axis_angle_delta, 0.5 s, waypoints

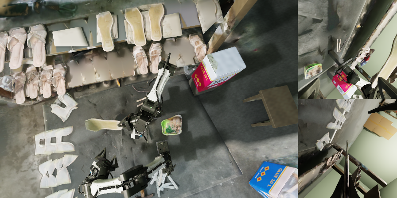R 236 -69 404, 92 1 -40, 33 54 78, 6. L 339 85 324, -22 -78 -59, 37 -63 69, 94. Camera 80 26 1294, -5 -23 -97, -98 19 0

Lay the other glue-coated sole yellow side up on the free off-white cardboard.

right position: 8.2 -6.6 15.8; rotation: 0.39 -0.50 -0.78 39.5; gripper: 0.0
left position: 0.0 0.1 -1.3; rotation: 0.14 0.95 -0.26 3.3; gripper: 9.4
